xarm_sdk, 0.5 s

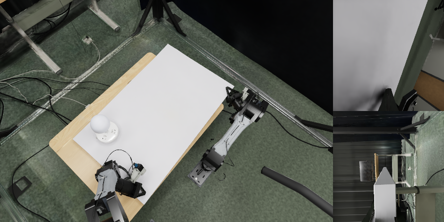R 178 -656 -10, 93 -36 -5, -4 2 -100, 20. L 144 73 12, -63 -28 -72, -64 -33 69, 0. Camera 56 8 1042, 26 -28 -92, -74 -67 0
right.set_servo_cartesian([178.4, -655.5, -9.5, -92.7, 0.0, -110.9])
right.set_gripper_position(187)
left.set_servo_cartesian([143.7, 72.5, 11.7, 136.4, 1.6, -64.2])
left.set_gripper_position(0)

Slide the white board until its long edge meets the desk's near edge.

right.set_servo_cartesian([137.1, -668.6, -6.6, -93.3, -0.1, -118.4])
right.set_gripper_position(0)
left.set_servo_cartesian([143.1, 85.7, 0.1, 139.1, 3.9, -66.6])
